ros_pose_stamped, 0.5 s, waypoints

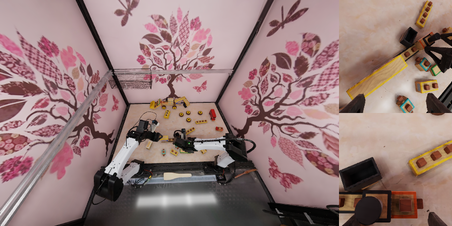R 221 -56 65, 67 -1 -74, 2 -100 3, 74. L 219 156 163, 33 -58 -75, -54 -76 35, 68. Camera -140 80 871, 64 -3 -77, -4 -100 0
right_pose: {position: {x: 0.2205, y: -0.0563, z: 0.0646}, orientation: {x: 0.932, y: 0.016, z: 0.362, w: 0.012}}
right_gripper: {position: 0.0741}
left_pose: {position: {x: 0.2191, y: 0.1564, z: 0.1629}, orientation: {x: 0.905, y: -0.230, z: 0.247, w: 0.258}}
left_gripper: {position: 0.0678}

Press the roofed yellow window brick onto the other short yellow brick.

right_pose: {position: {x: 0.2006, y: -0.0557, z: 0.1054}, orientation: {x: 0.928, y: 0.005, z: 0.373, w: 0.000}}
right_gripper: {position: 0.0744}
left_pose: {position: {x: 0.1734, y: 0.2527, z: 0.0962}, orientation: {x: 0.949, y: -0.169, z: 0.262, w: 0.048}}
left_gripper: {position: 0.0677}
